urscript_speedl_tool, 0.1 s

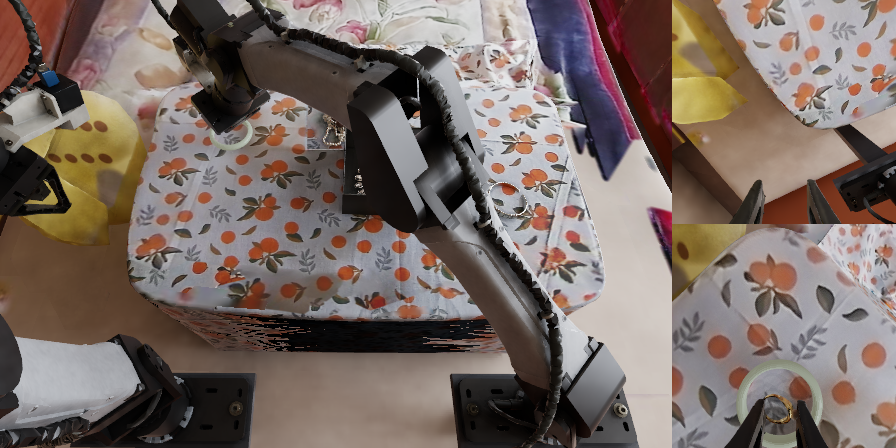R -182 524 476, -35 87 35, 71 0 70, 24. L -327 403 245, 9 99 13, 86 -1 -51, 32. Camera 565, 0 88 47, 100 0 0

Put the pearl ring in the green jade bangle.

speedl(in_tool([-0.038, 0.000, 0.066, 0.00, -0.13, 0.02]), a=5) # right
rq_move(205) # right
speedl(in_tool([0.000, 0.000, 0.000, 0.00, 0.00, 0.00]), a=5) # left
rq_move(170) # left
